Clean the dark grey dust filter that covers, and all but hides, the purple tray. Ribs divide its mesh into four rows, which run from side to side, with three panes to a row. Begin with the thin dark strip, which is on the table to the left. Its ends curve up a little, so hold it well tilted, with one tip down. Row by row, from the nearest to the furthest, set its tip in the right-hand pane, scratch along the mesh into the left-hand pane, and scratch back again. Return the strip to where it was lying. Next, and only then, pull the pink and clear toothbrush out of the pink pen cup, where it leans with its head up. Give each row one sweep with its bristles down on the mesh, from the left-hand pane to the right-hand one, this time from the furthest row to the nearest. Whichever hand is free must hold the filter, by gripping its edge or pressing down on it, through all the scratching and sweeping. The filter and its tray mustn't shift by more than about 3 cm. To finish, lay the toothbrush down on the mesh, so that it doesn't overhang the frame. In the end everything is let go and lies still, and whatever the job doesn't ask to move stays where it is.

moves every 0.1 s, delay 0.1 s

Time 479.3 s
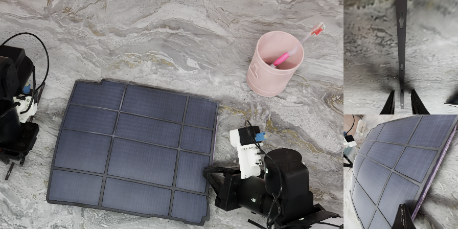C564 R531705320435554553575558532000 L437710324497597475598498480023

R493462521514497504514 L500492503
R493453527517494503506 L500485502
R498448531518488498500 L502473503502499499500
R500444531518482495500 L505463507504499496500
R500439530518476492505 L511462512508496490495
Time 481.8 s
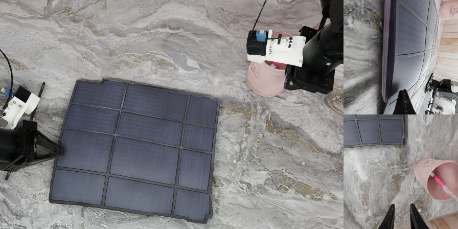C564 R564667354484598513520490597022 L461701327581558510558419502000

R502482539513478487500 L507486513509501494500
R500482539513477487506 L506485511509502495500
R499482540513477486506 L506485511508502495500
R499483540513477486506 L506485510508502495500
R499483541513477486500 L506485510508502495500
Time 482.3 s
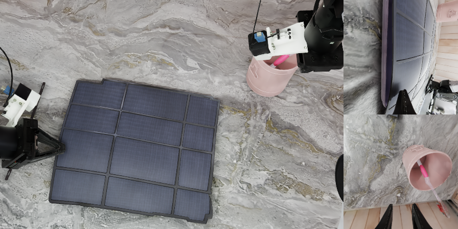C564 R570666363504599514493486599028 L461701329582556512557418500000

R500483542513477486500 L505487509507502496500
R500483542513477486500 L504489508506501497500
R495484535512482492500 L503491506505501498500
R493486534512484493500 L502493505504500499500
R492486535512485494500 L501495503
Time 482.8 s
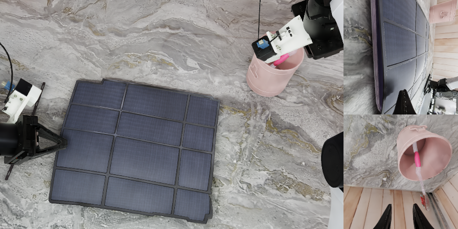C564 R575666370522596518467490594030 L463699330584552513553416495000

R489487534513486496500 L500496502
R487490533512488498500 L500496501
R485493530511491501500 L500497501
R484495529511493503500 L500497501
R483497530511494504500 L500498501
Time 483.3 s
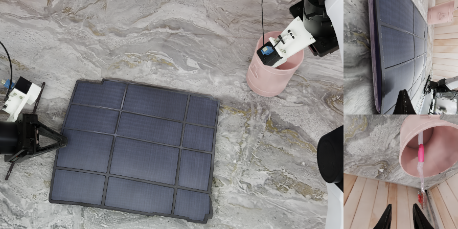C564 R578667373530593519456496590030 L463698331584552514553415494000

R482492528512494505500
R481492528512495506500
R481493528512496506500
R481492527512497506500
R481491525512497506500
